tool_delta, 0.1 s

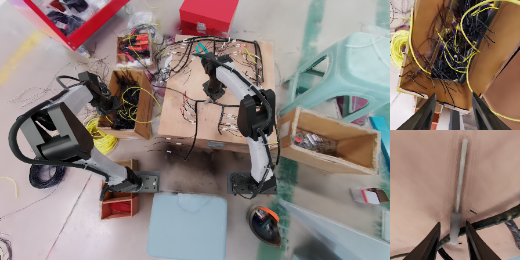R 87 694 378, 0 100 0, 62 0 -78, 39. L -412 701 308, -6 99 14, 93 0 36, 54. Camera 1011, 0 96 28, 100 0 0

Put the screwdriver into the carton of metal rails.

R499506506499500499499 L511500481500505500501
